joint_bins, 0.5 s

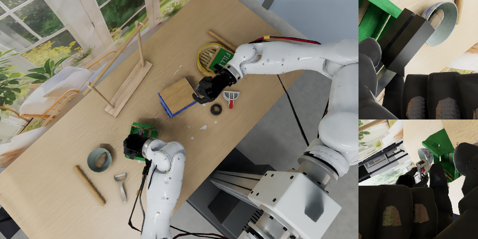R joints -36 -22 7 -95 -96 -4 -55, 420 -149 207, 33 33 -88, -5 -93 -37, 17, tips -2 -138 175, 3 -175 180, 3 -140 115, 13 -136 104, 23 -130 90. L joints 53 -53 -26 -105 91 34 -75, 471 185 143, -5 11 -99, 91 42 0, 12, tips -20 139 180, -20 174 182, -9 137 114, 2 136 103, 13 133 91. Camera 287 129 1130, 12 -16 -98, -75 -66 1

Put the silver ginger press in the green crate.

128 128 128 128 128 128 128 55 128 128 128 128 128 128 128 128 128 128 128 128 128 128 128 122 116 128 146 129 130 128 0 128 128 128 128 128 128 128 128 128 128 128 128 128 128 128
